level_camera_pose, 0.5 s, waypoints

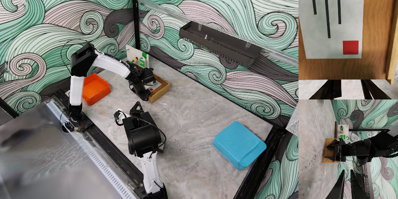R -60 684 534, 4 -1 100, 0 -100 -1, 15. L -36 787 672, 20 96 19, 68 0 -73, 53. Camera 821, 0 77 64, 100 0 0
R485671384504499600500400499015 L491697418520596519568500427053

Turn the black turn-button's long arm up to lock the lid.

L487692418521596519568500426054
